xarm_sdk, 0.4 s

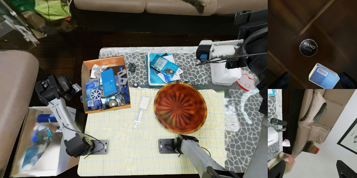R 314 -283 466, 90 -16 -41, 44 29 85, 92. L 398 494 -288, 18 20 -96, 74 -67 0, 92. Camera 54 1 736, 34 -1 -94, -1 -100 1
right.set_servo_cartesian([313.9, -283.4, 466.1, 115.9, 19.3, 89.3])
right.set_gripper_position(847)
left.set_servo_cartesian([398.3, 493.8, -288.0, -179.8, -15.8, 47.6])
left.set_gripper_position(844)

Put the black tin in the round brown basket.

right.set_servo_cartesian([314.2, -283.4, 466.0, 115.9, 19.3, 89.3])
right.set_gripper_position(850)
left.set_servo_cartesian([406.9, 514.2, -298.0, -179.3, -17.4, 47.6])
left.set_gripper_position(850)
